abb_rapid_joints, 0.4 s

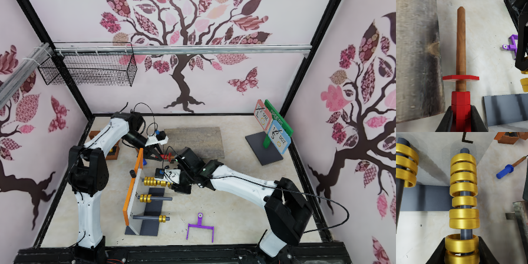R joints 50 93 65 -25 -15 -36, 245 41 133, 20 61 -77, 98 -8 19, 36. L joints -12 126 110 -81 47 84, 371 101 133, -23 -70 -68, -97 13 20, 20. Camera -124 -51 889, 64 -2 -77, -2 -100 0
T_ROB_R: MoveAbsJ [49.6,93.1,65.3,-25.0,-14.7,-35.7], vmax, fine, tool0;
T_ROB_R: g_MoveTo 35.7;
T_ROB_L: MoveAbsJ [-12.1,126.4,110.2,-80.9,47.4,84.0], vmax, fine, tool0;
T_ROB_L: g_MoveTo 19.9;

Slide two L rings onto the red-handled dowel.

T_ROB_R: MoveAbsJ [49.4,92.7,65.4,-24.0,-14.8,-35.9], vmax, fine, tool0;
T_ROB_R: g_MoveTo 29.7;
T_ROB_L: g_MoveTo 0.0;
